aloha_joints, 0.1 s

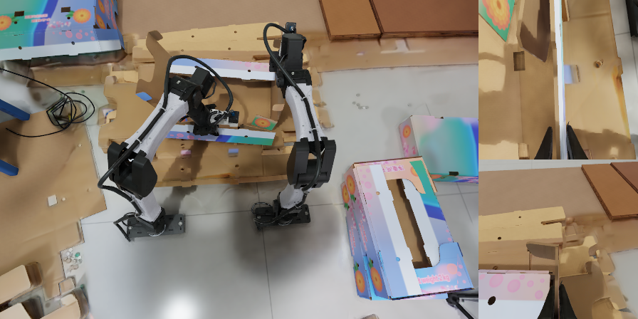R joints -1 96 87 -24 7 3, 502 -256 289, 84 -12 -52, -13 -99 2, 3. L joints -31 102 97 -77 23 67, 272 -11 196, -9 -40 -91, -98 18 2, 12. Camera -151 -29 1017, 36 -6 -93, -8 -100 3
[-0.545, 1.780, 1.687, -1.344, 0.404, 1.177, 0.13, -0.014, 1.668, 1.523, -0.414, 0.118, 0.046, 0.03]

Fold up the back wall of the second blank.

[-0.544, 1.780, 1.680, -1.365, 0.401, 1.150, 0.20, -0.015, 1.670, 1.520, -0.415, 0.108, 0.062, 0.00]
